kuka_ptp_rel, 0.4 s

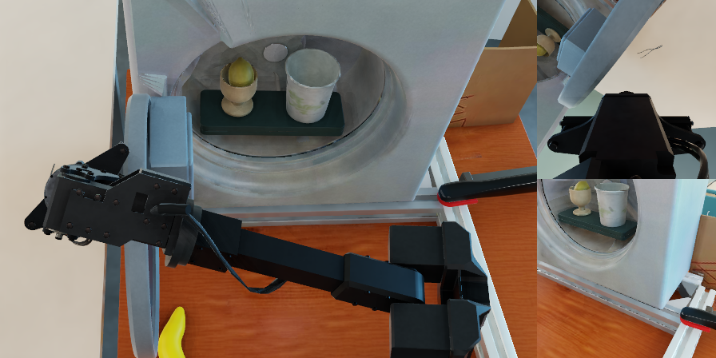R joints 81 10 -26 141 -90 34, 155 351 335, 66 13 -74, -54 77 -34, 0. Camera -207 247 842, 58 -10 -81, -6 -99 9

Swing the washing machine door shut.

PTP_REL {A1 0.08, A2 0.03, A3 -0.12, A4 -0.02, A5 -0.13, A6 0.02}
